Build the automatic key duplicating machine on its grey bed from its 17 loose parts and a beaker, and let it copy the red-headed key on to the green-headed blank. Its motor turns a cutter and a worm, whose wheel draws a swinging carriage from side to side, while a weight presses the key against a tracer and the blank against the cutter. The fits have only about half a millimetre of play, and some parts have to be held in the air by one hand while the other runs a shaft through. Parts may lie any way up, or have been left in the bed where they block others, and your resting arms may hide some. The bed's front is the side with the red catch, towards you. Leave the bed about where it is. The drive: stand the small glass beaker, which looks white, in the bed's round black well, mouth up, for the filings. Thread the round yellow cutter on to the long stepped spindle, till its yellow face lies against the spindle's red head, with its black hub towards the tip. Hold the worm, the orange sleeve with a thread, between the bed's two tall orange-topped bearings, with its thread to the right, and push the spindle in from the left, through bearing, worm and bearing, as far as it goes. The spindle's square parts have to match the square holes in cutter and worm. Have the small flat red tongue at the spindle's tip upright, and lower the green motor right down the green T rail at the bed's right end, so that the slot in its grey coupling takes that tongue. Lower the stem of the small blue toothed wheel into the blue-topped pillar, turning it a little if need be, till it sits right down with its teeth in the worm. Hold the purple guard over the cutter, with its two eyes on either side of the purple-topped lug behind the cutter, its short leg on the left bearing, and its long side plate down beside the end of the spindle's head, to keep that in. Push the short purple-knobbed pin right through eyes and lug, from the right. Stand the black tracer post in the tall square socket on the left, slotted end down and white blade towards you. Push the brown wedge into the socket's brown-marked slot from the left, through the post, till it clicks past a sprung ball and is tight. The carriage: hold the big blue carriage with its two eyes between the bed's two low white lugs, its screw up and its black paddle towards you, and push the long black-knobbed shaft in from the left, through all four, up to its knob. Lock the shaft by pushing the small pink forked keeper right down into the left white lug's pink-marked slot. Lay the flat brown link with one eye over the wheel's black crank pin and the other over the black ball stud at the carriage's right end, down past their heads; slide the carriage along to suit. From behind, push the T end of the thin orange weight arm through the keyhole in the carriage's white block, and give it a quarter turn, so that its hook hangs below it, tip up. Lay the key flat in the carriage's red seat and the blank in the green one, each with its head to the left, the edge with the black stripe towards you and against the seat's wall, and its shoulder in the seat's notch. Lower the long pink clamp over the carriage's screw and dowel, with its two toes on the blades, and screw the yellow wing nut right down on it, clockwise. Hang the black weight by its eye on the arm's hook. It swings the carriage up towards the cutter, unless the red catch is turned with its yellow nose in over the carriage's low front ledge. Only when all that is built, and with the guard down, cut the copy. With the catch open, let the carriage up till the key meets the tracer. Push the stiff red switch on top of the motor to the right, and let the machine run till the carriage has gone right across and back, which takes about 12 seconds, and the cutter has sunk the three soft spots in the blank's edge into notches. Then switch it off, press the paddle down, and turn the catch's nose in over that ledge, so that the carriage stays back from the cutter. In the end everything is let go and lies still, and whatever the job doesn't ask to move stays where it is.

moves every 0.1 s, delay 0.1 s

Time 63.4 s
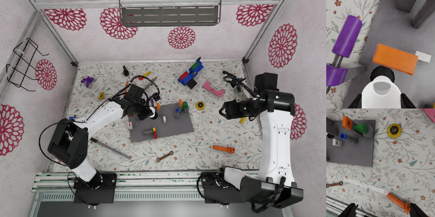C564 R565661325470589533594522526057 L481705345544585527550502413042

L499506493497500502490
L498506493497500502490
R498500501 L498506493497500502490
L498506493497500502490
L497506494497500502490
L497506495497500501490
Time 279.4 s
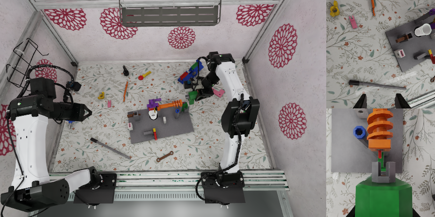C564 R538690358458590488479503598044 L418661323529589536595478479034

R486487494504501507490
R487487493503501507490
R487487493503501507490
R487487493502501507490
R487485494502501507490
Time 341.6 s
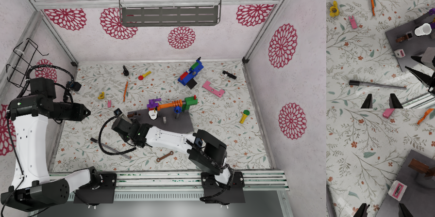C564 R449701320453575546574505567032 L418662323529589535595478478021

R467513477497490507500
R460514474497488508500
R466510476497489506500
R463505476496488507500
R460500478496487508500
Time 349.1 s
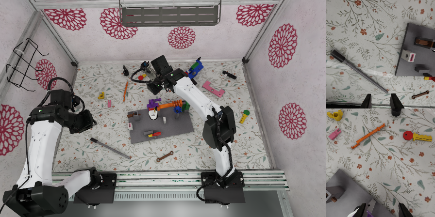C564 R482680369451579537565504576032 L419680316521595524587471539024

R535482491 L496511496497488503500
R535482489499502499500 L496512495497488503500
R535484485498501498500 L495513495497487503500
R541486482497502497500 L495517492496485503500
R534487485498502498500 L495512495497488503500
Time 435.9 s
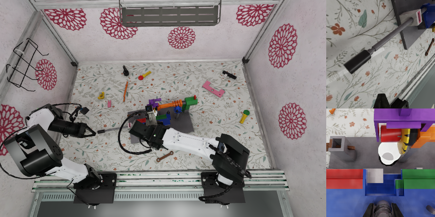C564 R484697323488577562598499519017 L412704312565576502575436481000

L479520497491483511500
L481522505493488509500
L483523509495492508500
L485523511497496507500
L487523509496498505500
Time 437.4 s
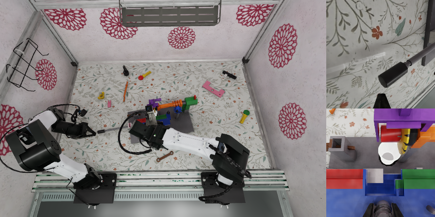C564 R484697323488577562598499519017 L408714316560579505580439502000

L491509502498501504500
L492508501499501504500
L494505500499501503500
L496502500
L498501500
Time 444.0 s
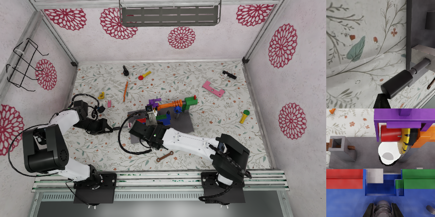C564 R484697323488578562598500519017 L430716321558582504581442503000

L509500501500501500500
L507500501
L504499501
hold
hold
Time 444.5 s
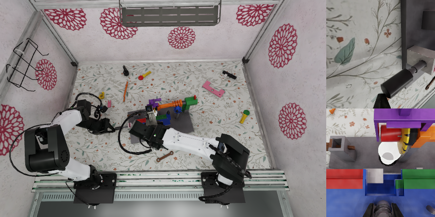C564 R484697323488578562598499519017 L432716321558581503581442502000

hold
R499500500501499500490 L502500501
R499500499502499499490 L504500501
R499500499503499499490 L504500501
R499500500503499499490 L503500501
R499500500503499499490 L502500501
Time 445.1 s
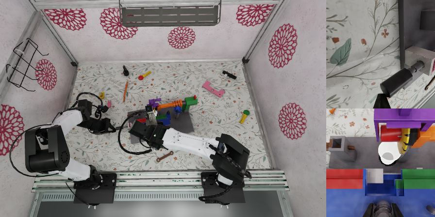C564 R484697323488577562598499520017 L433716321558581503581442502000

R499500499503499499490 L502500501
R500501500503500500490 L503500501
R501501501503501501490 L503500501
R501501502502500502490 L503500501
L503500501
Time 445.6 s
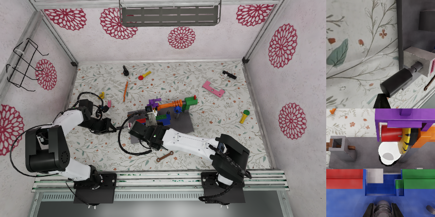C564 R484697323488577563598499520017 L434716321558582503581442503000

R502500501 L503500501
R503501500501499501490 L503500501
R502500499501498500490 L503500501
R500499498 L502500501
R499499498 L502501501
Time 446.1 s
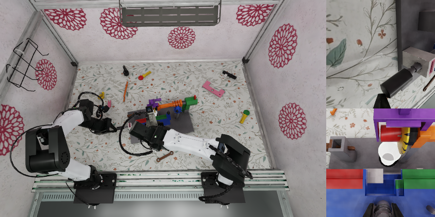C564 R484697323487576564598500520017 L435716321558582503581442503000

R499499498
hold
hold
hold
hold
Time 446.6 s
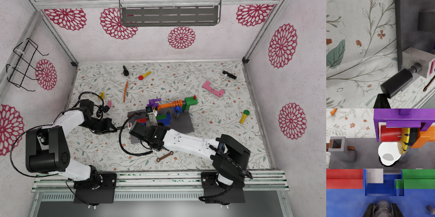C564 R484697323487576564598500520017 L435716321558582503582442503000

hold
hold
hold
hold
R500499499 L501500501
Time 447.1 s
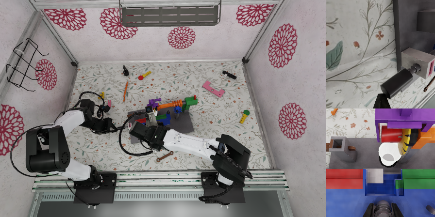C564 R484697323487576564598499521017 L436716322558582503582442502000

R499498499501500499490 L504500502
R500499500500500500490 L505500503
R500499501 L506500502
R502500501 L504499502
R503501501 L503499502
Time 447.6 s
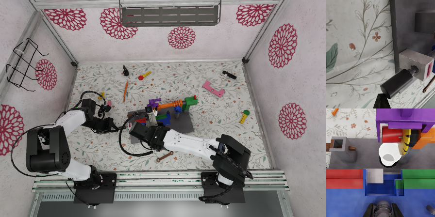C564 R484697323487576564598499521017 L437716322558582503582442502000

R502501500 L503500502
R500500499 L503500502
L503500502
L503499502
L504500502
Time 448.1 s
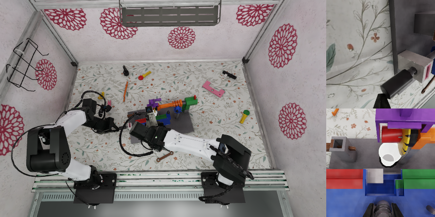C564 R484697323487575564598499521017 L438716322558582503581442503000

L505500502
L505500502
L505499502
L505499502
L504499501
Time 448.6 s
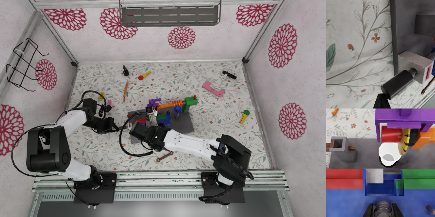C564 R484697323487575564598499521017 L438716322557582503582443504000

L503499501
hold
hold
hold
hold
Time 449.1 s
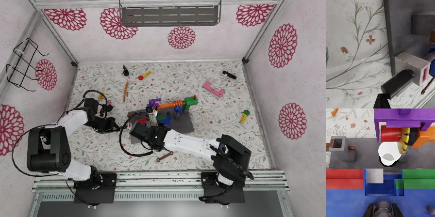C564 R484697323487576564598500520017 L439716323558582503582442502000

hold
L501500501
L504500502500499500500
L506500502
L508500502
L507500502
L506500502
L504500502
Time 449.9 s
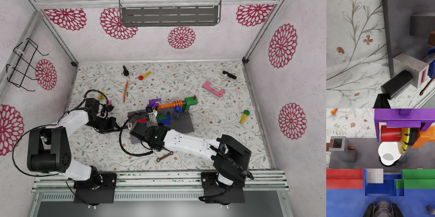C564 R484697323487576564598500520017 L440716323558582503582442504000

L503500502
L503500502
L503500502
L503500502
L503500502
L502500502
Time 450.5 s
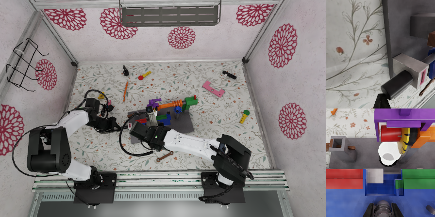C564 R484697323487576564598500520017 L440716323557582503582443504000

L502500501
L502499501
L502499501
L502499501
L502499501
L502499501
L502499501
L502499501
R499499501504499501490 L499499501
R498498501506500502490 L497499500
R499500499507499502490 L497499500
R500501497507499501490 L498499500
R501502496506499501490 L498499500
R501502497504499501490 L498499500
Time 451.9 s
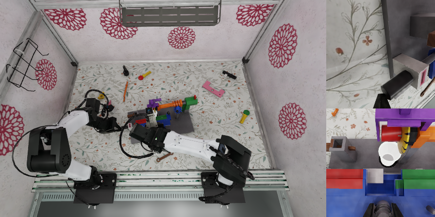C564 R484697322487574566598499521017 L441716323557582503582443503000

R501501497503499501490 L498499500
R500501497503499501490 L498499500
R501501497503499501490 L498499499
R501501498503499501490 L498499499
R500501498
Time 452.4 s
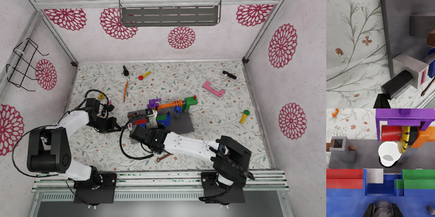C564 R484697322487573567598498521017 L440716323557582503582443502000

hold
hold
hold
hold
R500500500499499501518 L496498495
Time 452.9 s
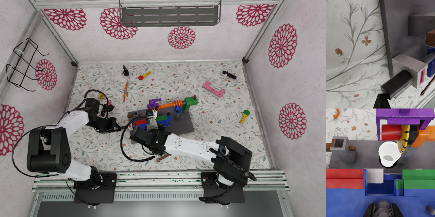C564 R484698322486571569598498521017 L440716323558582504582442502000

R500500500499499500518 L492496492498502500500
R500500499499500501515 L488495494499500501500
R505505499497503500500 L484496496499499503500
R507509499496503499500 L486498499499499504500
R507509499496503498500 L489499499499500505500
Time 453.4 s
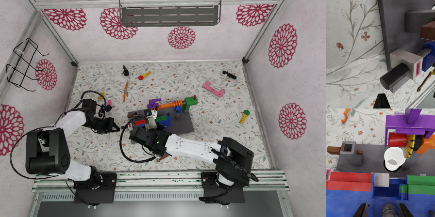C564 R482695322482569570597500525033 L439714322561579504579439502000

R507509498496503498500 L492501500499500505500
R505508498497502499500 L492501500499500505500
R506503494497503498500 L492501501499500505500
R508499491498503497500 L492501501499499505500
R509495489498503496500 L492502501499499505500
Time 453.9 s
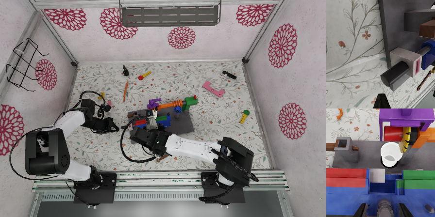C564 R484697321486571568598499522033 L438713322561579504579439501000

R505492492 L493503500499499505500
R500487495 L494503500499500505500
R498484497503500502500 L495503500500500504500
R496482497503500503500 L497502501
R495480497504499503500
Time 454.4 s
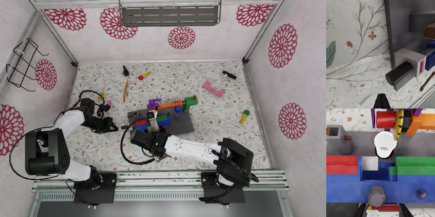C564 R487697318489574566598496520033 L437714322558581504581442502000

R495480497504499503500
R495481498504500503500
R496482500504500503500
R497484502504501503500
R498485503504501502500
